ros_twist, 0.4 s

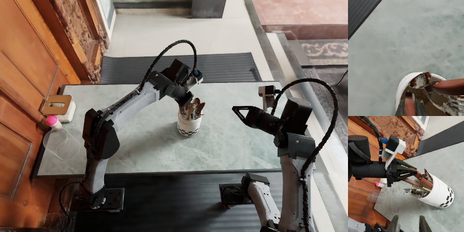R 232 -233 311, 69 64 -34, 26 -66 -71, 24. L 365 -84 200, 28 -52 -80, -84 -54 6, 12. Camera -132 10 892, 51 -3 -86, -4 -100 1

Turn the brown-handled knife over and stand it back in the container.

right_twist: {linear: {x: 0.000, y: -0.001, z: -0.001}, angular: {x: 0.00, y: 0.00, z: 0.00}}
right_gripper: {position: 0.024}
left_twist: {linear: {x: 0.001, y: -0.001, z: 0.001}, angular: {x: -0.01, y: -0.01, z: -0.01}}
left_gripper: {position: 0.000}
